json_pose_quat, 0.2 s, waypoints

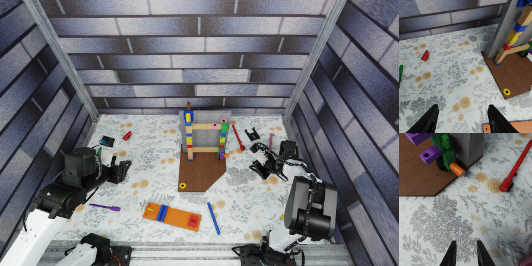R 350 -300 76, 48 48 -73, 72 -69 1, 26. L 258 226 262, 79 -25 -57, -30 -95 0, 60. Camera -122 -53 875, 64 0 -77, 0 -100 0
{"right": {"position": [0.350, -0.300, 0.076], "rotation": [0.137, -0.856, -0.366, -0.339], "gripper": 0.026}, "left": {"position": [0.258, 0.226, 0.262], "rotation": [0.069, 0.875, -0.136, 0.460], "gripper": 0.060}}

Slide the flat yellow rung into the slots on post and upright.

{"right": {"position": [0.320, -0.340, 0.066], "rotation": [0.140, -0.943, -0.170, -0.249]}, "left": {"rotation": [0.071, 0.875, -0.138, 0.458], "gripper": 0.061}}
